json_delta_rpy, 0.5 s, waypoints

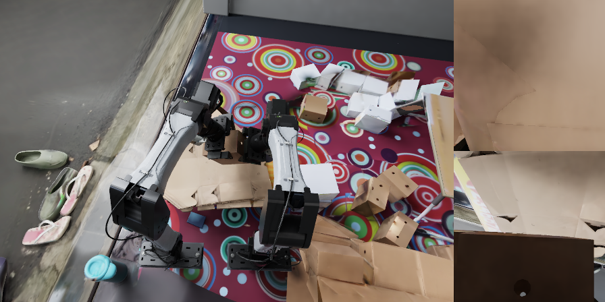R 308 -79 374, 23 49 -84, -97 1 -26, 68. L 302 -40 425, 16 -53 -83, 97 -8 23, 92. Camera -116 -26 1067, 52 0 -85, 2 -100 2

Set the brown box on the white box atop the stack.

{"right": {"position": {"x": 0.1, "y": -0.8, "z": -0.1}, "rotation": {"roll": -0.1, "pitch": -0.3, "yaw": 0.0}, "grip": 0.71}, "left": {"position": {"x": 0.3, "y": 0.4, "z": -0.1}, "rotation": {"roll": 0.1, "pitch": -0.1, "yaw": 0.0}, "grip": 0.87}}
